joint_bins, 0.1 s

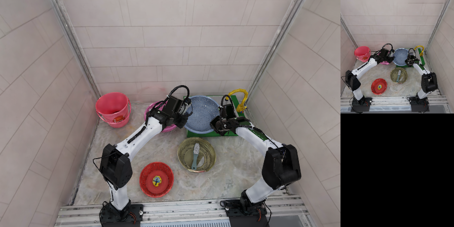R joints 12 93 70 -34 -4 61, 406 -206 144, 52 17 -84, 60 62 50, 12. L joints -37 104 98 -38 4 6, 400 -17 248, 53 -49 -69, 70 71 3, 33. Camera -126 82 909, 65 -3 -76, -4 -100 1

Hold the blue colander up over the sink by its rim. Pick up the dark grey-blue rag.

128 128 132 124 129 127 0 126 148 155 125 130 123 0
